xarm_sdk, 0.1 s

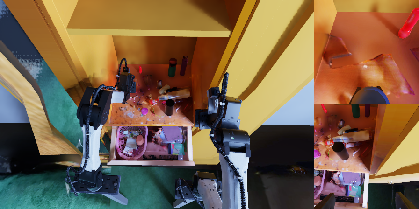R 245 -220 276, 74 10 -67, 13 -99 0, 75. L 569 163 29, 81 7 -58, 9 -100 0, 19. Camera -127 -37 895, 54 2 -84, 5 -100 2
right.set_servo_cartesian([244.6, -220.1, 276.4, -179.8, -48.0, 7.3])
right.set_gripper_position(676)
left.set_servo_cartesian([568.5, 163.0, 28.9, -179.7, -54.3, 5.0])
left.set_gripper_position(167)

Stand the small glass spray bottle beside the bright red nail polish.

right.set_servo_cartesian([244.6, -220.0, 276.5, -179.9, -48.0, 7.4])
right.set_gripper_position(680)
left.set_servo_cartesian([577.9, 154.3, 85.8, -180.6, -56.3, 5.3])
left.set_gripper_position(51)
